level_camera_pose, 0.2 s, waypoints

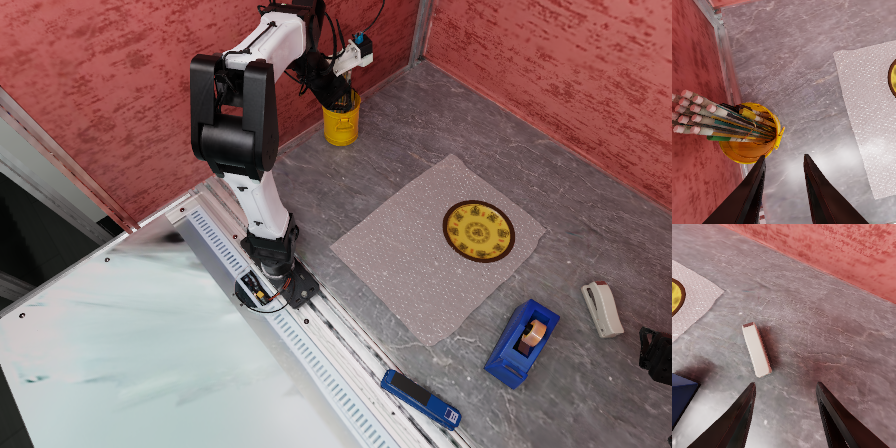R 538 627 126, 29 68 68, 95 -9 -31, 62. L 4 565 626, 45 86 24, 47 0 -88, 40. Camera 738, -1 87 49, 100 2 0
R635657281529568568595491469062 L501641407545586524547500412040

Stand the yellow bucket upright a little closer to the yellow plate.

R631658285511578561599495488062 L500641405544587521545499410040
